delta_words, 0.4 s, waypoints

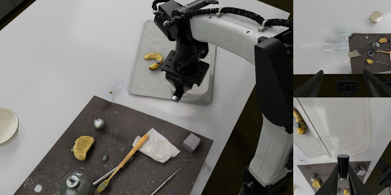R 92 692 460, 0 100 -1, 89 0 -46, 22. L -232 463 -83, -41 88 24, 50 0 86, 94. Camera 776, 0 85 53, 100 0 0

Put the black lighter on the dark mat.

R left 130 down 16 near 71 cw 3 tipright 1 close 4 L right 0
